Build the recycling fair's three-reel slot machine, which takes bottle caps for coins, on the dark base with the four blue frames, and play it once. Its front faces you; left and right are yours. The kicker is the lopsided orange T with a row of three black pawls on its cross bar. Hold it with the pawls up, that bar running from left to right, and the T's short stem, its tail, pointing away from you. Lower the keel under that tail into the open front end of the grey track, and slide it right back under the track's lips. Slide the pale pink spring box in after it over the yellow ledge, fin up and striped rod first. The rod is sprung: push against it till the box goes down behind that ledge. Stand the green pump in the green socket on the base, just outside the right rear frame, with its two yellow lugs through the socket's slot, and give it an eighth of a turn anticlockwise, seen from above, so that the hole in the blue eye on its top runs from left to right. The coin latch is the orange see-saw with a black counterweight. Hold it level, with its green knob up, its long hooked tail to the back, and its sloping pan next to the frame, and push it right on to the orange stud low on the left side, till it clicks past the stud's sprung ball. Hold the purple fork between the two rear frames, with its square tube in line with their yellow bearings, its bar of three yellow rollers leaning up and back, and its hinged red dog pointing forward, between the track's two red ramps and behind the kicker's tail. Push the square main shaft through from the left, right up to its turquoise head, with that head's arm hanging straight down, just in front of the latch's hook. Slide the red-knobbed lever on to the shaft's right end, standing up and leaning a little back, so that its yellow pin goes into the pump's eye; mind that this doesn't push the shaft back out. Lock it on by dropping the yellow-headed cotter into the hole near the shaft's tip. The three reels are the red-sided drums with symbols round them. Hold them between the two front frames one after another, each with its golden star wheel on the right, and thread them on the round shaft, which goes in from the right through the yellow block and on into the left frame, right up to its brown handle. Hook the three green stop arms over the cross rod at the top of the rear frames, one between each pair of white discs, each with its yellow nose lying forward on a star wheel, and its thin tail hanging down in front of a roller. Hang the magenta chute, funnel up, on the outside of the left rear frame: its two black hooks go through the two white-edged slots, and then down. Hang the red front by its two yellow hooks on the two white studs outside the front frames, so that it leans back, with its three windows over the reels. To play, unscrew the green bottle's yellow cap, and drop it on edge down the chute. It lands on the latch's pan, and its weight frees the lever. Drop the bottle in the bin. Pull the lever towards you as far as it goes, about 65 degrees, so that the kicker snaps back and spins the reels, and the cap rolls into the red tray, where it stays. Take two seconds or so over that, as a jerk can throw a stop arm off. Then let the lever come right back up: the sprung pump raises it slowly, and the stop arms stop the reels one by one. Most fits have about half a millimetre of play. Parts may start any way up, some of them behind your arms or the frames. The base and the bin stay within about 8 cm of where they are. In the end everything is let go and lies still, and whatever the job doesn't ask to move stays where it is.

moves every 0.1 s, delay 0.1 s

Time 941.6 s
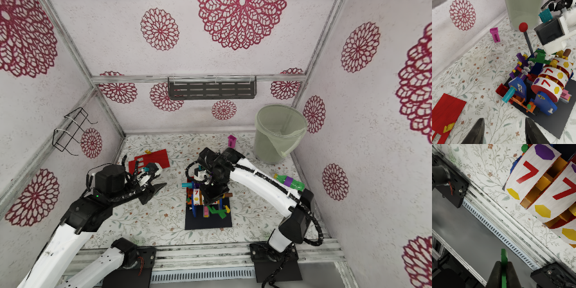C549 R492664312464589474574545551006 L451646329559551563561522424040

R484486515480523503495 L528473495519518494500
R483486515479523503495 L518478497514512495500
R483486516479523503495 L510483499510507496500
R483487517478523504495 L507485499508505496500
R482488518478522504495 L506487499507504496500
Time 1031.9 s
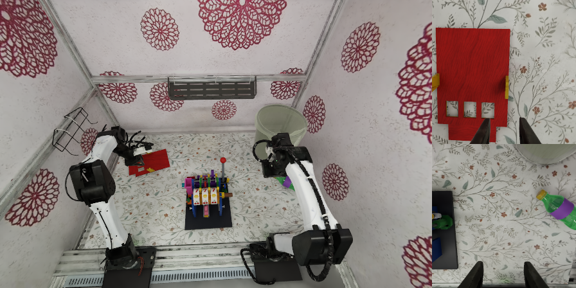C549 R560665347498594533600500504043 L401695382532593515536503407028

L503526498496502500500
L503527497495501500500
L504527497495502500500
L505527497495502500500
L505528497495501500500
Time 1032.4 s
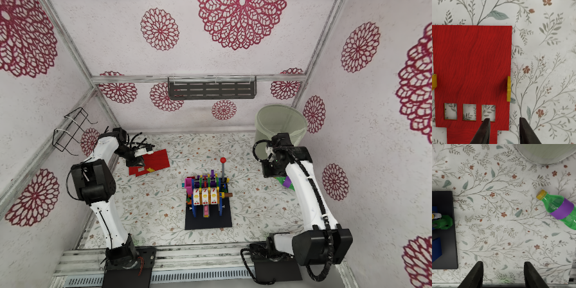C549 R560665347498594533600500504043 L401699382531594516536504407028

L504528496495501500500
L504527497495501499500
L503525497495500499500
L503523496495500499500
L503520495495500499500
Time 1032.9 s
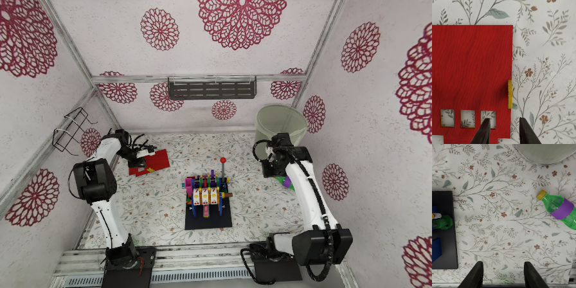C549 R560665347498594533600500504043 L402702383531594516535504406028

L503519494495500499500
L503518494495500499500
L503518494494500499500
L502515495495500499500
L501510496497500500500
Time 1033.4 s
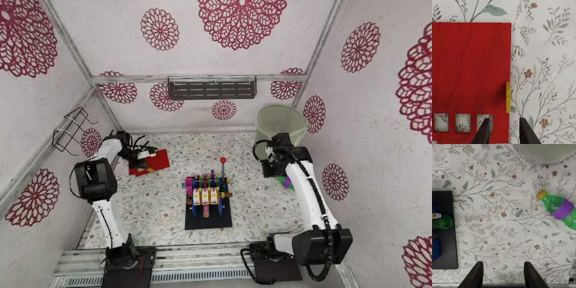C549 R560665347498594533600500504043 L402706382532594513535501406028

L500503497
hold
L500497501
L500497501
L500497501
L500497501
L499497501
L499497501
L500497501
L500497501
L500497501
L499498501
L499498501
L500498501
L500498501
L500498501
L500498500
L500498500
L501503501
L502508502
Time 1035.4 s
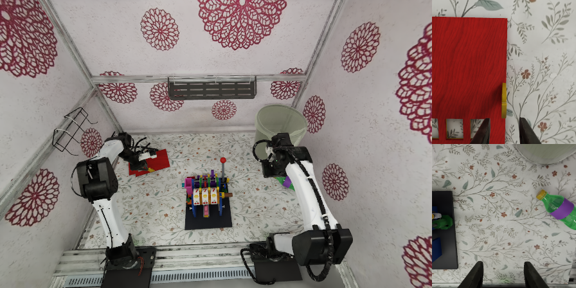C549 R560665347498594533600500504043 L403708382532594511535499406028

L504515502
L506521501
L506524500
L504520500
L503520500
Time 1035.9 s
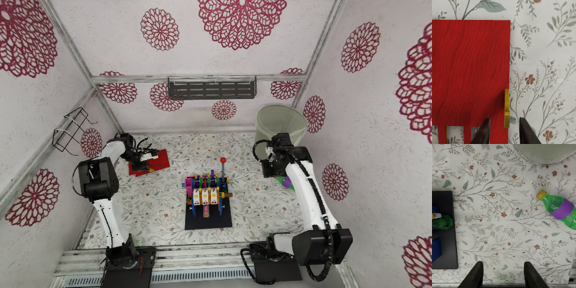C549 R560665347498594533600500504043 L404710383531594513535502406028

L503522499
L504524497496500499500
L505525497496500499500
L505527496496500499500
L504528496495500499500
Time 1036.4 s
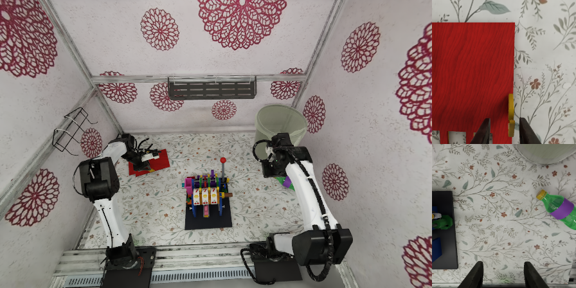C549 R560665347498594533600500504043 L405712384531594516535504406028

L504526496495500499500
L503523496495500499500
L502520496496500499500
L502518495496500499500
L502518494495500499500
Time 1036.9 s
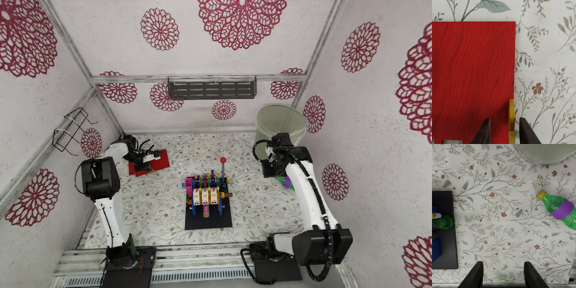C549 R560665347498594533600500504043 L405714385531594515535504406028

L502518494495500499500
L502516494496500499500
L501511495497500500500
L501504498
hold
